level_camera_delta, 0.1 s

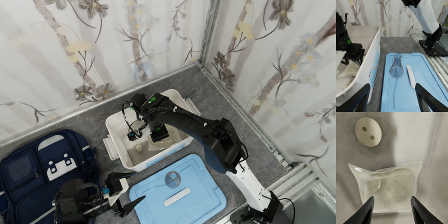R -49 736 318, -2 100 5, -42 -6 91, 63. L -102 629 85, 85 27 45, 47 -2 -88, 78. Camera 787, 0 87 50, 100 0 0

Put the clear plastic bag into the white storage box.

R504437499498501503501 L500500500500500500501
